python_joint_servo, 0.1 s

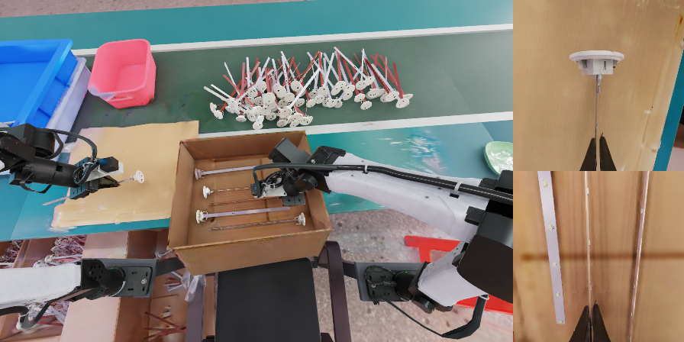R joints 49 117 80 -44 -11 -47, 243 -71 36, -4 25 -97, 99 13 -1, 2. L joints 22 93 59 -59 22 96, 264 440 80, 10 -36 -93, -96 -30 1, 2. Camera 96 1 613, 37 1 -93, 1 -100 -1
right.servo_j([0.854, 2.035, 1.389, -0.767, -0.188, -0.823])
right.gripper.move(0.002)
left.servo_j([0.384, 1.624, 1.029, -1.033, 0.389, 1.669])
left.gripper.move(0.002)

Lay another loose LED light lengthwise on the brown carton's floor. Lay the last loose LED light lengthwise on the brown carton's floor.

right.servo_j([0.848, 2.037, 1.382, -0.765, -0.185, -0.832])
right.gripper.move(0.000)
left.servo_j([0.384, 1.631, 1.051, -1.046, 0.390, 1.661])
left.gripper.move(0.000)
